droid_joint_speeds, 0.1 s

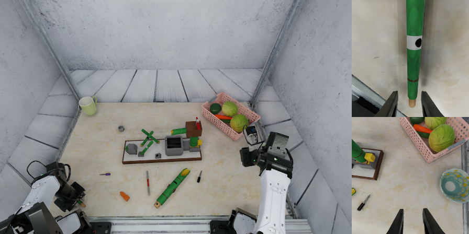R joints -25 55 52 -50 -23 -28, 258 -356 201, 66 11 -74, 17 -99 1, 26. L joints 30 63 27 -55 0 -27, 113 369 22, -2 -1 -100, 84 -55 -1, 34. Camera -127 -64 881, 65 0 -76, -1 -100 0

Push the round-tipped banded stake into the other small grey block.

[0.00, 0.00, 0.00, 0.00, 0.00, 0.00, 0.72, 0.02, 0.08, -0.09, 0.16, 0.00, 0.02, 0.64]
